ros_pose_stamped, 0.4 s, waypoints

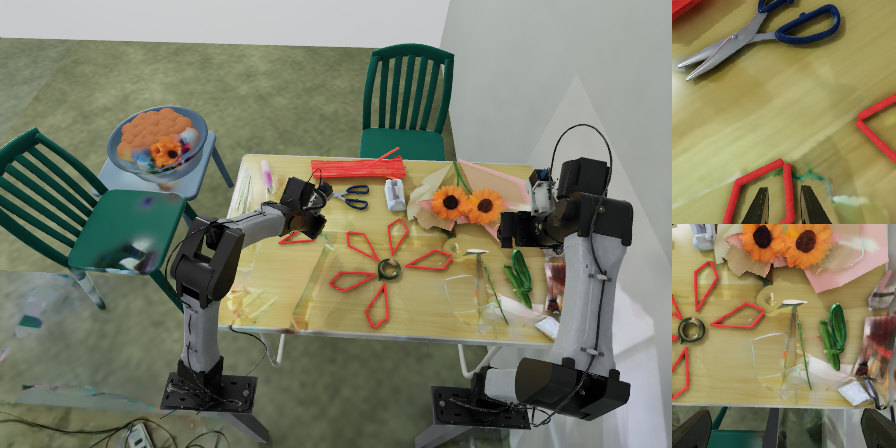R 273 -353 317, 46 1 -89, 1 -100 0, 92. L 461 94 66, 51 -31 -80, -56 -83 -4, 21. Camera -185 1 985, 57 3 -82, 5 -100 -1
right_pose: {position: {x: 0.2726, y: -0.3531, z: 0.3173}, orientation: {x: -0.971, y: -0.007, z: -0.237, w: 0.003}}
right_gripper: {position: 0.0922}
left_pose: {position: {x: 0.4606, y: 0.0941, z: 0.0656}, orientation: {x: 0.905, y: -0.286, z: 0.307, w: 0.072}}
left_gripper: {position: 0.0210}

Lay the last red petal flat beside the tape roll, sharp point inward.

right_pose: {position: {x: 0.2727, y: -0.3531, z: 0.3175}, orientation: {x: -0.971, y: -0.007, z: -0.238, w: 0.003}}
left_pose: {position: {x: 0.4597, y: 0.0951, z: 0.0473}, orientation: {x: 0.906, y: -0.257, z: 0.324, w: 0.092}}
left_gripper: {position: 0.0219}
